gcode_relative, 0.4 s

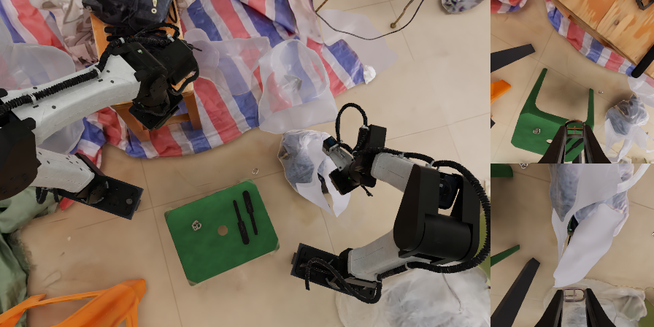R 248 -283 315, 2 -1 -100, 77 -64 2, 22. L 207 211 458, -1 1 -100, 92 -39 -1, 18. Camera -4 4 1239, 22 -2 -98, 32 -94 9

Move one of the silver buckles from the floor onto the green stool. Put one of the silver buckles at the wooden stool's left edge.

T1 G91 G1 X-23.3 Y37.4 Z12.1 A0.2 B0.0 C7.9 S0.0
T2 G91 G1 X19.2 Y27.3 Z1.3 A0.1 B-0.2 C6.7 S0.0
